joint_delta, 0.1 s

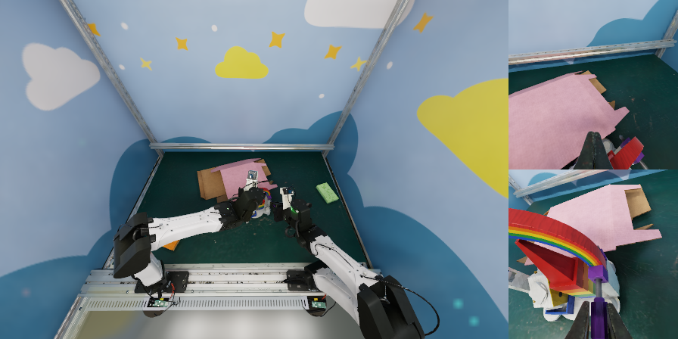R joints 21 60 20 11 -11 17, 291 -162 119, 74 48 -47, 34 -87 -35, 14. L joints -62 102 74 0 -43 -23, 338 -71 214, 91 -23 -35, -23 -97 4, 0. Camera -52 -56 800, 63 -2 -78, -1 -100 2

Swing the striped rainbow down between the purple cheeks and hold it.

R507527515517512504486 L498510492472516499500
